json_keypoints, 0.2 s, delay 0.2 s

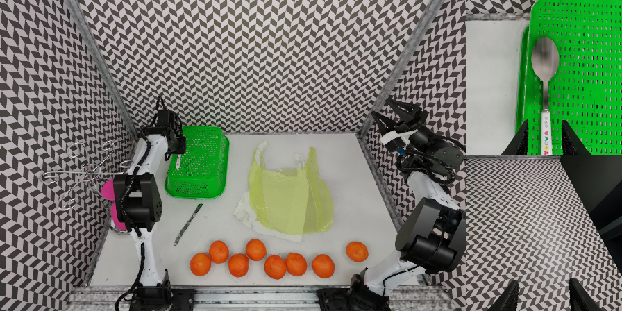R 401 -343 457, 62 73 30, -15 -26 95, 50. L 527 308 147, 51 0 -86, 0 -100 -1, 35. Camera -120 67 903, 63 1 -78, 0 -100 -1
{"right": {"points": [326.0, -429.6, 421.3, 405.9, -333.4, 423.6, 395.2, -351.8, 490.5]}, "left": {"points": [466.2, 307.9, 250.2, 527.1, 280.8, 146.7, 527.3, 335.7, 147.0]}}

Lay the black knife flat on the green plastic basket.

{"right": {"points": [326.2, -429.7, 421.3, 406.0, -333.4, 423.5, 395.3, -351.7, 490.5]}, "left": {"points": [386.1, 276.9, 273.8, 424.6, 243.5, 161.8, 435.2, 297.8, 162.8]}}
